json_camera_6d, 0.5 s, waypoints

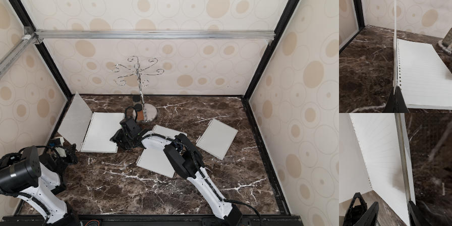R -283 150 980, -76 23 61, 59 65 48, 45. L -472 165 926, 8 -56 82, 98 -9 -15, 2. Camera 886, 1 -64 -77
{"right": {"position": [-0.283, 0.150, 0.980], "rotation": [0.280, -0.724, 0.631, 0.587, 0.649, 0.484], "gripper": 0.045}, "left": {"position": [-0.472, 0.165, 0.926], "rotation": [-0.158, -0.822, -0.548, 0.985, -0.088, -0.151], "gripper": 0.002}}

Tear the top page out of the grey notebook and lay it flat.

{"right": {"position": [-0.282, 0.150, 0.980], "rotation": [0.280, -0.724, 0.631, 0.586, 0.649, 0.485], "gripper": 0.046}, "left": {"position": [-0.471, 0.164, 0.926], "rotation": [-0.157, -0.821, -0.548, 0.985, -0.088, -0.150], "gripper": 0.000}}
